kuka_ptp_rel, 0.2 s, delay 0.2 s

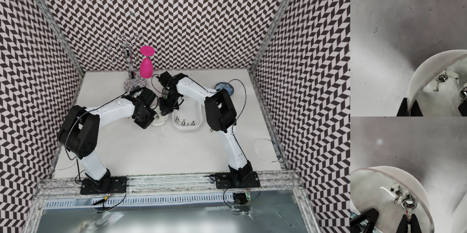R joints 37 131 111 -61 -21 32, 344 31 76, -11 38 -92, 9 -92 -39, 6. L joints -34 98 64 -39 2 -83, 298 102 68, 20 -19 -96, 73 -63 27, 6. Camera -184 -2 891, 53 -3 -85, -4 -100 1

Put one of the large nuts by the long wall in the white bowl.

R: PTP_REL {A1 0.06, A2 -0.01, A3 -1.29, A4 1.35, A5 0.32, A6 -0.26}
R: GRIP(0.0)
L: GRIP(0.0)
